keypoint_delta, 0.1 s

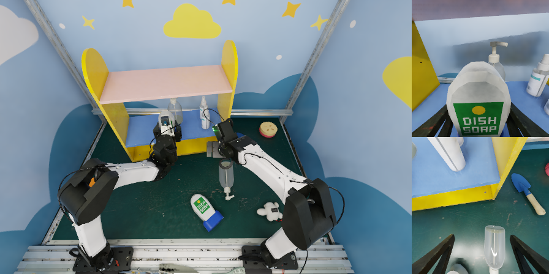R 77 632 440, -10 82 56, 100 8 6, 92. L -166 562 534, -19 -4 98, 98 3 20, 71. Camera 800, 1 78 63, 100 -2 0

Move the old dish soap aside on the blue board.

R514509492510537436519527430 L502487498463486491544493509
